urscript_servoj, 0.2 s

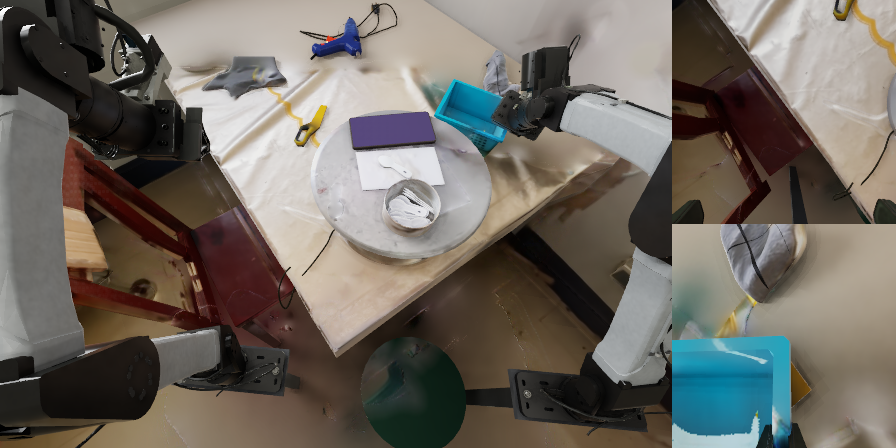R joints 10 125 98 -23 13 34, 568 -246 96, 66 -11 -74, -39 -89 -22, 9. L joints 14 77 99 -85 5 10, 271 361 305, 47 2 -88, 4 -100 0, 92. Camera -29 85 658, 46 7 -88, 9 -100 -4
servoj([0.1821, 2.1764, 1.7183, -0.4085, 0.2334, 0.5904]) # right
rq_move(231) # right
servoj([0.2413, 1.3353, 1.7225, -1.4760, 0.0888, 0.1793]) # left
rq_move(0) # left

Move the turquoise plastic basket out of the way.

servoj([0.1265, 2.1194, 1.6522, -0.4169, 0.3023, 0.6205]) # right
rq_move(255) # right
